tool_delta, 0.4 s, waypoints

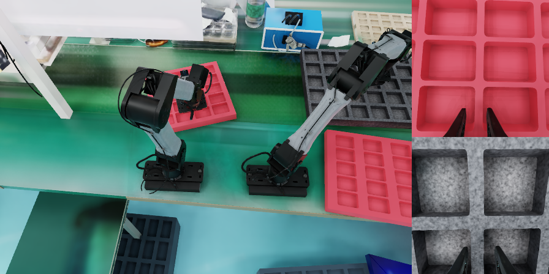R 565 844 761, 3 97 26, 100 0 -9, 33. L -95 868 698, -13 86 49, 97 1 24, 26. Camera 899, -3 84 54, 100 4 0

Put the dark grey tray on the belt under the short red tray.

R500499499500500500467 L498503500499499500474
